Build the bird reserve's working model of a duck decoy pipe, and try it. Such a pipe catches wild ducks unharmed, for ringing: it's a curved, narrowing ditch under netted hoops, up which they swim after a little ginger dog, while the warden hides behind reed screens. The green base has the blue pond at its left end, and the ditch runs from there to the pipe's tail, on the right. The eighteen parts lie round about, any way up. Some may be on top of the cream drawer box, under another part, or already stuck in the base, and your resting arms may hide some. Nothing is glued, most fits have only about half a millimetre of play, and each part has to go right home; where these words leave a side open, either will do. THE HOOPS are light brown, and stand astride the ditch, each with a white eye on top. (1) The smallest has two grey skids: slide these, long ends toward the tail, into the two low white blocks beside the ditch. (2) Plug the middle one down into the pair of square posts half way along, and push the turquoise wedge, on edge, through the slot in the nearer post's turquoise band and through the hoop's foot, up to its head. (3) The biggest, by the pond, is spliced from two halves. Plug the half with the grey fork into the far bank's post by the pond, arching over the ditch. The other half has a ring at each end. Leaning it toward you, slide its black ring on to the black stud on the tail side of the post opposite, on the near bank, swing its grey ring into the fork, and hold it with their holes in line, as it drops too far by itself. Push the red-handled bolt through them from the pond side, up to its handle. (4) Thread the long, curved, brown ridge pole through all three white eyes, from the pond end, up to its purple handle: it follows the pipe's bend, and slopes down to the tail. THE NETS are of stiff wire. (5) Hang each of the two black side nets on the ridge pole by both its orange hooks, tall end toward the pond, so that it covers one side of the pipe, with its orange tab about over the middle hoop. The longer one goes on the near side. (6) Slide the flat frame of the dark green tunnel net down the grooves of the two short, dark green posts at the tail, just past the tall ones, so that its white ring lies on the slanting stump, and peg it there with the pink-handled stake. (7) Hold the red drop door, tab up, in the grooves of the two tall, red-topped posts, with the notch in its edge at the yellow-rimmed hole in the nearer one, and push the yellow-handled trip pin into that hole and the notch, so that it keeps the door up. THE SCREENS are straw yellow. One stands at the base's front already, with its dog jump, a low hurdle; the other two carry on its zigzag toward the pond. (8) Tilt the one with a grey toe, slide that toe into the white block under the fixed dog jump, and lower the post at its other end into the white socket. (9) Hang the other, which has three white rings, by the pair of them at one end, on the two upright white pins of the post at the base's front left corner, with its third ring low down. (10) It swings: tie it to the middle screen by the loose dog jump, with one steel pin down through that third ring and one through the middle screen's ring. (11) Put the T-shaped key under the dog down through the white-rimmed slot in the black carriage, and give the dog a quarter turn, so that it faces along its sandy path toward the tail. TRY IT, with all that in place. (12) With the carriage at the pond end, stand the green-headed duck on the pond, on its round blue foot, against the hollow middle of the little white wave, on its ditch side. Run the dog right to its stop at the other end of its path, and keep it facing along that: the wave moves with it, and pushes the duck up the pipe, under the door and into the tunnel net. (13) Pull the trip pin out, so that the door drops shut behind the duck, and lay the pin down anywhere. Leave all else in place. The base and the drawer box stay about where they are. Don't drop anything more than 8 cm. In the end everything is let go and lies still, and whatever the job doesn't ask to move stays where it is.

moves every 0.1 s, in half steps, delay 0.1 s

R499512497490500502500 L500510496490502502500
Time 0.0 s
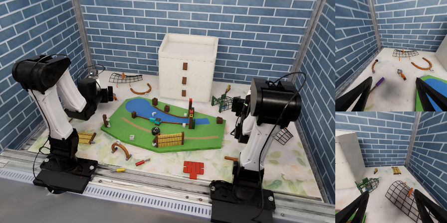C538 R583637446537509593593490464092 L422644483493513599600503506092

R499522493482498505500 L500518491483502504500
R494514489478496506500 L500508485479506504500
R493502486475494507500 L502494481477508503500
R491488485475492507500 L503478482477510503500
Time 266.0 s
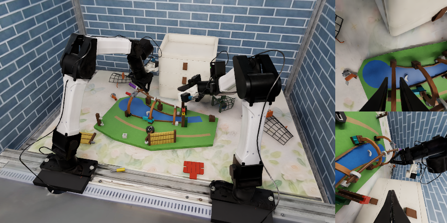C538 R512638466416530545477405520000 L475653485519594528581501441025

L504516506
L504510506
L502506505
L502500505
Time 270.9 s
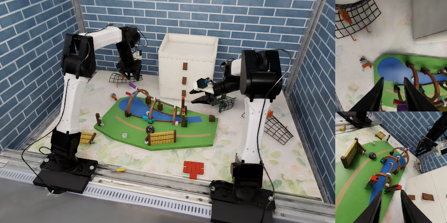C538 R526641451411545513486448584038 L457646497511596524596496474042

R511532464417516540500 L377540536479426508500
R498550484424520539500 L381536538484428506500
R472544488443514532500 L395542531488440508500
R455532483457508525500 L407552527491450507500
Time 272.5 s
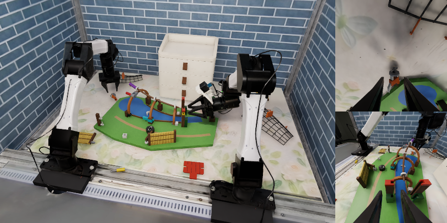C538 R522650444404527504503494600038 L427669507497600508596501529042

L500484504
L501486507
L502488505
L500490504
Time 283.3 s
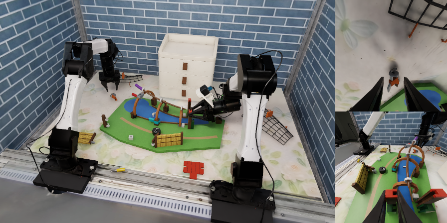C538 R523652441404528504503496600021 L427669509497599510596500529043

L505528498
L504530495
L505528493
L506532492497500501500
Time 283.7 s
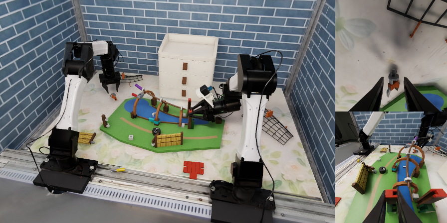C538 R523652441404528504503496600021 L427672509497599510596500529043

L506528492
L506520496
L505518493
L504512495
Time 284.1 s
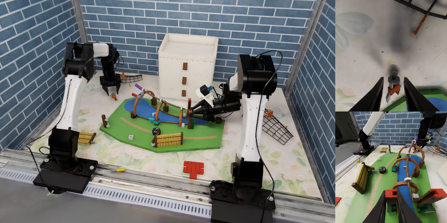C538 R523652441404528504503496600021 L428674508497599510596501529043

L504510495
L504510495
L504510495
L502506496
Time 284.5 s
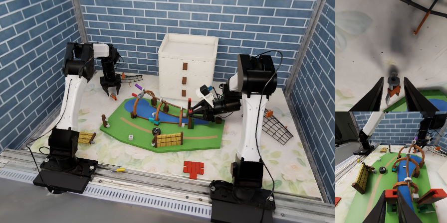C538 R523652441404528504503496600021 L428675508497599509596501529043

hold
hold
hold
L498500499499500502460
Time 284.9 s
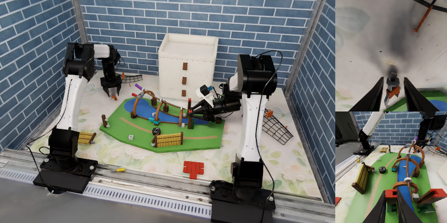C538 R523652441404528504503496600021 L428675508497600509596501529043

L498500499499500502460
L498500499499500502476
L498500499499500502476
L498500499499500502475
hold
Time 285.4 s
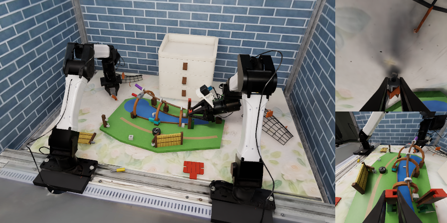C538 R523652441404528504503496600021 L428675508496599509596501529025

hold
hold
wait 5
R501500503501500498519 L501486494496500500490
R501500503501500498519 L497472486493500501490
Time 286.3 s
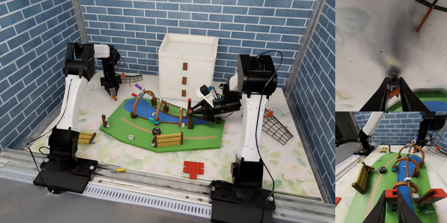C538 R523652441404528504503496600022 L428675508496600509596502529025

R509500500500500500517 L514444488496490494490
R512500492 L529424493500480485490
R514500487 L567408486503466473490
R516498483 L599398478506456461490
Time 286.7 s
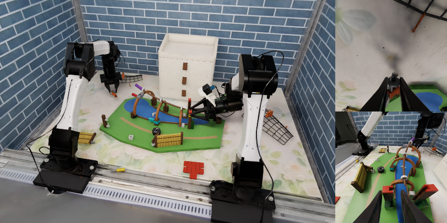C538 R526652442404527507506496600038 L430668508497600508593500536025

R518494479497494497500 L620392458503450453490
R519492476497494497500 L631380450503448449490
R531496470480494491500 L624378440496448448490
R538500462463494486500 L617386437492448448490
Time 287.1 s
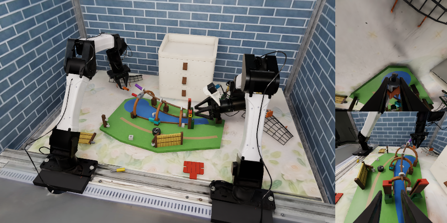C538 R530650442404526508507496600038 L446657503512599509583485553025

R515490491483482464500 L603398433487452451490
R486478518510470448500 L595408432483456453490
R451466538533464438500 L590410434481460453490
R431464540544466434500 L584408436480462454490
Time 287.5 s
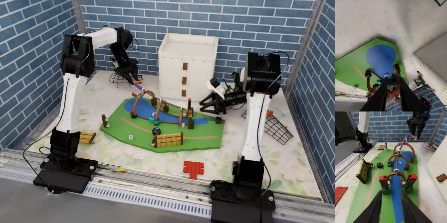C538 R532645448408539502499493600038 L463644492530595506563475573025

R419450546554476436490 L578408431480466456490
R416436564566484439490 L575408428479470458490
R411416575574494449494 L558420438485478465490
R409402580577502459500 L543430451490486472490
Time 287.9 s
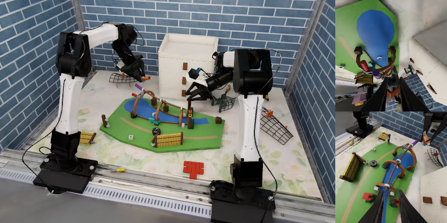C538 R517637456420560504480467592029 L474635482544590502548475584025

R408390576575512472500 L525448472496492479490
R408376576576516481500 L515462485498496484490
R405382563570518489500 L509472489501498487490
R403386554565518496500 L507474490503500488490
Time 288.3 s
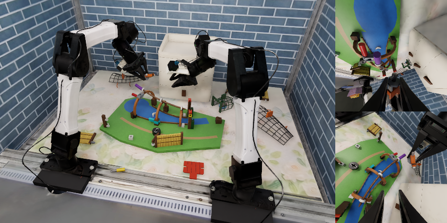C538 R501624464426563522475443578029 L476632480547588502543475587025

R420422539548514499500 L507474490503502488490
R440450533533512499500 L507472490503502488490
R468460528524512500500 L505472493504502491490
R484466526520512498500 L504478495505500493490
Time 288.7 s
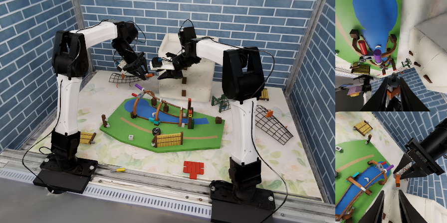C538 R489619466425559530475433570029 L477630479550587502542474587025

R492474523516510498500 L501490498
R496476520516510498500
R495476517514508497500 L501506503
R495478517514508497500 L501506503
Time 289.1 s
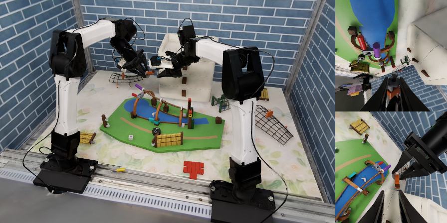C538 R489618467426559533476432569029 L477627478552585503542471586025

R494480513512508498500 L499506502
R494484508509504500500 L499506502
R497486503507502499500 L499506502
R500488500 L499506502
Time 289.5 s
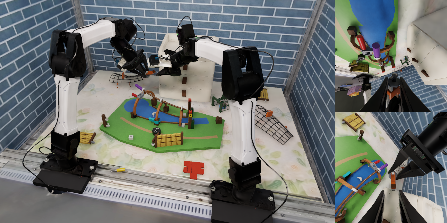C538 R488617469428558537478429567029 L477627478552585503542471586025

R503490499 L499506502
R502490496 L499506502
R500490496 L499504502
R500490496 L499504502
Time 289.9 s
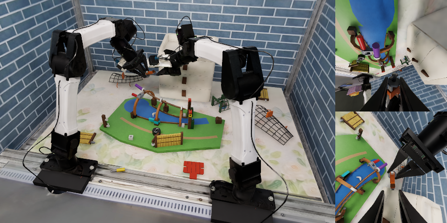C538 R489617469428558538478429567029 L477627478552585503542471586025

R502490496 L499504502
R500492496 L499504502
R499496497 L500504500
L499504502
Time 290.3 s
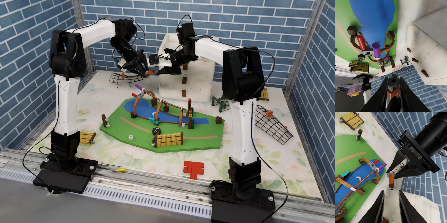C538 R489616469428558539478428566029 L477627478552585503542471586025

L499504502
hold
hold
hold
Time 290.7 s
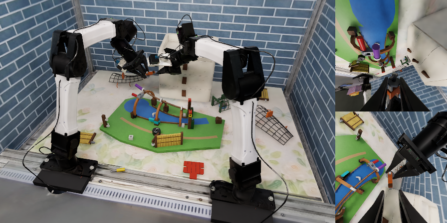C538 R489616469428558539478428566029 L477628478552586503542472586025

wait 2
R491510507
R481518514
R473526517
R471540518
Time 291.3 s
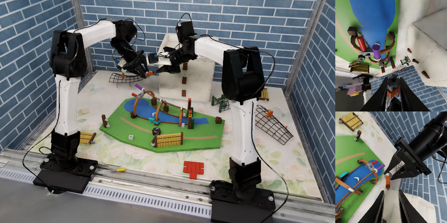C538 R487614469427556539478426564029 L477628478551586503542472586025

R473554521494502499500
R484552521492504499500
R489546521492506499500
R489544519492506499500
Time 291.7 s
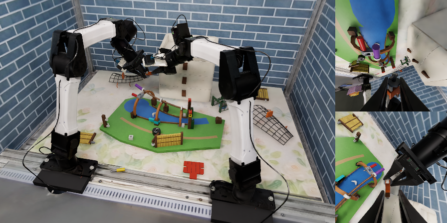C538 R483616470426556538477426563029 L477628478551586503542472586025

R488544519493504497500
R485546520493504497500
R487546520493504497500
R492544518493506497500
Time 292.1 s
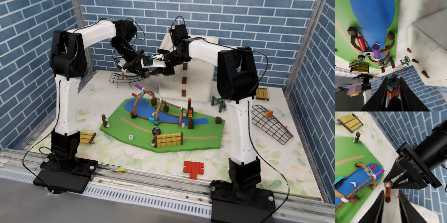C538 R481618470426556537476426563029 L477628478551586503542472586025

R497540518493506497500
R497536516494506498500
R499534517494506499500
R499536517492506499500
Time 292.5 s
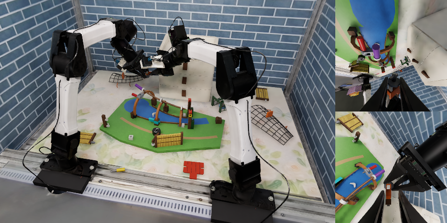C538 R481618471426556537476426563029 L477628478551586503542472586025

R500538515492506499500
R500534511493506497500
R501522507494504498500
R503508503
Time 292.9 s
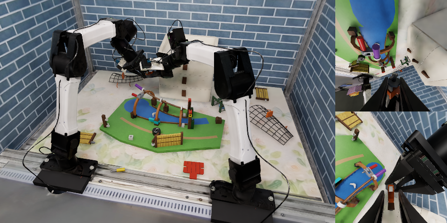C538 R481622472427558537477428566029 L477628478551586503542472586025

hold
hold
R500502500500500500472
R500502500500500500472
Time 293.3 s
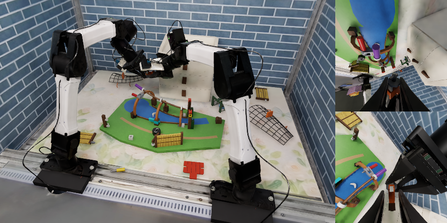C538 R481622472427558537477429566013 L477628478551586503542472586025

R500502500500500500488
R500502500500500500490
R500502500500500500490
R500502500500500500490
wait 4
L500500500500500500517
L500500500500500500517
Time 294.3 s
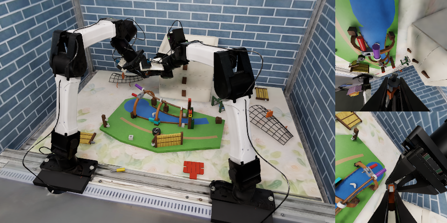C538 R481622472427558537477429566011 L477628478551586503542472586026

L501500498500500500515
hold
R501504498
R501504498
R501504498 L486488492497502501500
L473478486493502501500
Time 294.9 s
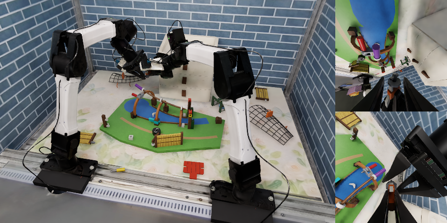C538 R480622472427557537477428566012 L477628478551586503542472586041

R503512493485510500490 L454460491507512505500
R507520490470522500490 L439448500519524506500
R503530477452536501490 L413458499537542514500
R500534465438546502490 L397472492553556523500
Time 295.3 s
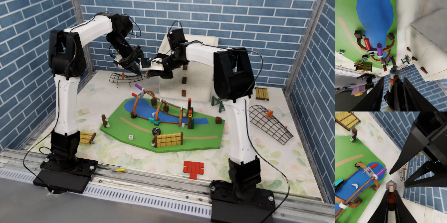C538 R481624472430561537483435574012 L470621479550586505549467581041

R494526458436552503490 L386490477560568533500
R494516458436554501490 L382500466562576538500
R497506462441556501490 L383510463558582543500
R500496465445558500490 L384518465556586546500
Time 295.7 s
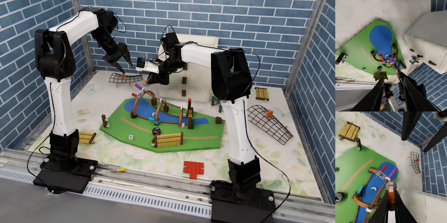C538 R479629465439572533503461592012 L453619475540590516575457550041

R505498463445562500490 L388524462551590548500
R508504462446566498490 L390526461548592551500
R510512456444572498490 L394524458545594552500
R514516454445578496490 L396526457542594553500
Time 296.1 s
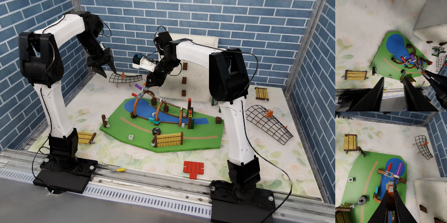C538 R478629459449581530531485594012 L437623467528594522595470506041

R515518450446584494490 L404526454535586550500
R518514449449588491490 L411528455528580547500
R520512448454590491490 L433522464519560537500
R525510448459592489490 L450518474512544527500
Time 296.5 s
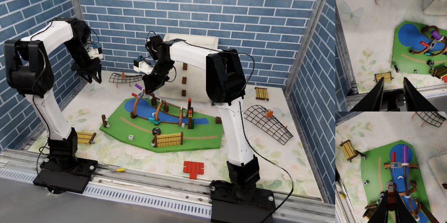C538 R477633450464590525565505576012 L424627458516595526594492468041

R529510447464596487490 L472512490508526517500
R533508449469598486490 L484508497507516509500
R534506452476600485490 L490506502504508506500
R538508453481602483490 L492506503503506503500
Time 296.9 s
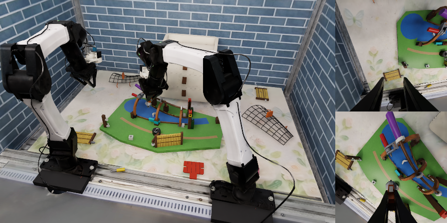C538 R479636442480596521592510539012 L421628456513596526591499458041

R539510456489602484490 L493504501
R540510458495602482490 L495504502
R533526464502592486490 L496504500
R530546467504580486490
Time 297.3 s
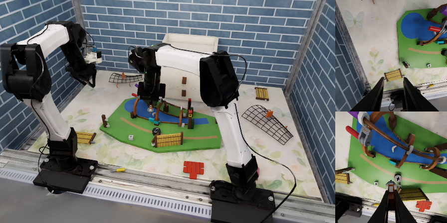C538 R480638437494598521600506498012 L420628456513596527590500457041

R528566475504554486490
R523568488505534489490
R520556498506518492490
R520546500504510491490
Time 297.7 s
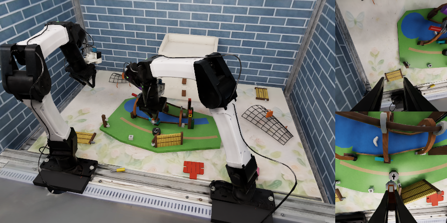C538 R483650431506598519596499471012 L420628456513595527590500456041

R514524502503504493490
R511508505505502493490
R511498505505500493490
R512496503503500493490
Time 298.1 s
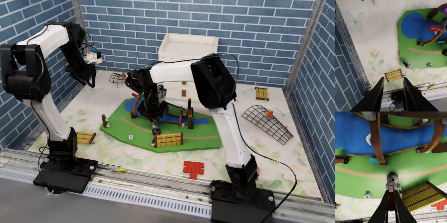C538 R483654432506598520595500469012 L420629456513595527590500456041

R515496500504498491490
R515496500504498491490
R513496499501498492490
R509496500
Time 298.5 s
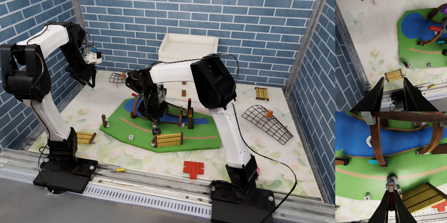C538 R484654432508597521595499469012 L420629456513595527590500456041

R505496498
R503496499
R501496498
R498496499
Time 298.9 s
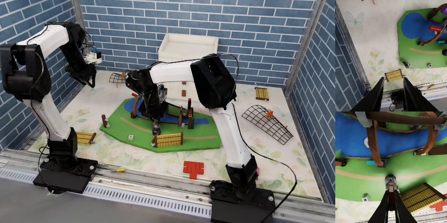C538 R485654432510597521595497469012 L420629456513595527590500456041

R497496501
R497496501
R497496503
R497496503
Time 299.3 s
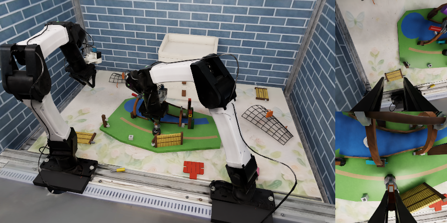C538 R485654432510597521595496470012 L420629456513595527590500456041

R497496503
R497496503
R497496501
hold
